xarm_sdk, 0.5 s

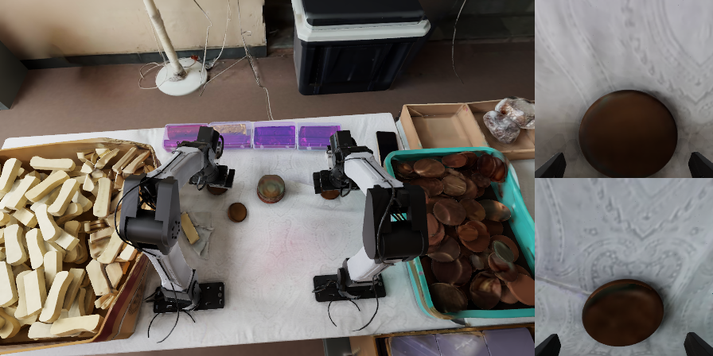R 303 -228 40, 15 0 -99, 2 -100 0, 94. L 355 158 31, 15 -3 -99, -19 -98 0, 94. Camera -86 -7 872, 47 -1 -88, -6 -100 -2
right.set_servo_cartesian([303.5, -227.8, 40.1, 179.9, -8.4, 1.0])
right.set_gripper_position(844)
left.set_servo_cartesian([355.2, 158.3, 30.8, -179.9, -8.6, -11.2])
left.set_gripper_position(848)

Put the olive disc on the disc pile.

right.set_servo_cartesian([304.4, -227.8, 42.1, 179.9, -8.8, 1.0])
right.set_gripper_position(850)
left.set_servo_cartesian([362.6, 155.8, 16.4, -179.8, -9.3, -11.3])
left.set_gripper_position(850)
